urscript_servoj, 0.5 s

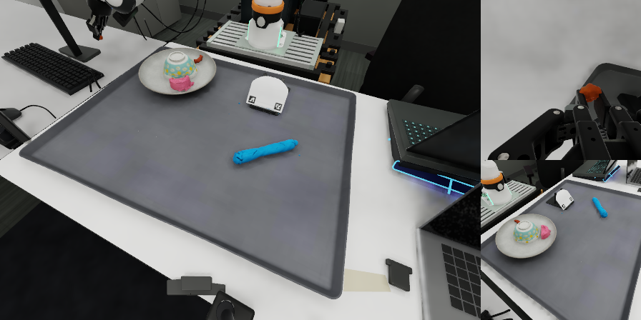R joints -36 35 -15 -122 28 191 -7, 374 -585 46, 20 -54 -81, 93 36 -1, 16. Camera 900 302 416, -51 -23 -83, -43 90 2
servoj([-0.6353, 0.6116, -0.2607, -2.1285, 0.4880, 3.3355, -0.1302])
rq_move(209)

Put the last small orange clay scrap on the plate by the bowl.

servoj([-0.6199, 0.5877, -0.2717, -2.1455, 0.5043, 3.3192, -0.1438])
rq_move(255)
